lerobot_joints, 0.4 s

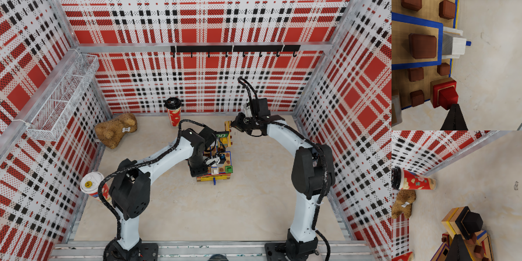R joints 12 116 95 -24 -24 38, 520 -123 172, 54 53 -65, -6 -75 -66, 0. L joints -41 109 93 -67 4 39, 285 42 130, 4 -13 -99, -98 -17 -2, 0. Camera -122 57 899, 64 0 -77, -1 -100 -1
{"right_j1.pos": 11.8, "right_j2.pos": 116.5, "right_j3.pos": 94.9, "right_j4.pos": -24.1, "right_j5.pos": -23.9, "right_j6.pos": 37.7, "right_grip.pos": 0, "left_j1.pos": -40.8, "left_j2.pos": 109.5, "left_j3.pos": 93.2, "left_j4.pos": -67.3, "left_j5.pos": 3.5, "left_j6.pos": 38.9, "left_grip.pos": 0}

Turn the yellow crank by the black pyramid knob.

{"right_j1.pos": 11.4, "right_j2.pos": 119.0, "right_j3.pos": 96.8, "right_j4.pos": -25.1, "right_j5.pos": -24.3, "right_j6.pos": 37.5, "right_grip.pos": 0, "left_j1.pos": -41.1, "left_j2.pos": 109.9, "left_j3.pos": 92.7, "left_j4.pos": -66.7, "left_j5.pos": 2.5, "left_j6.pos": 38.4, "left_grip.pos": 0}
